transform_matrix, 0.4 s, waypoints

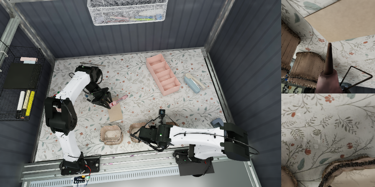R 148 -135 84, 52 -11 -85, -18 -98 1, 7. L 294 129 115, -39 -45 -80, 89 -40 -21, 30. Camera -83 -29 936, 47 -2 -88, -9 -100 -2
right matrix: 0.832 -0.185 0.523 0.148 -0.149 -0.983 -0.110 -0.135 0.534 0.013 -0.845 0.084; gripper: 0.007
left matrix: 0.226 0.894 -0.388 0.294 0.798 -0.398 -0.453 0.129 -0.559 -0.207 -0.803 0.115; gripper: 0.030

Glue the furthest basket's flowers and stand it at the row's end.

right matrix: 0.818 -0.177 0.547 0.152 -0.130 -0.984 -0.124 -0.136 0.560 0.030 -0.828 0.079; gripper: 0.000
left matrix: -0.363 0.841 -0.401 0.296 0.731 -0.009 -0.682 0.132 -0.577 -0.541 -0.612 0.100; gripper: 0.000
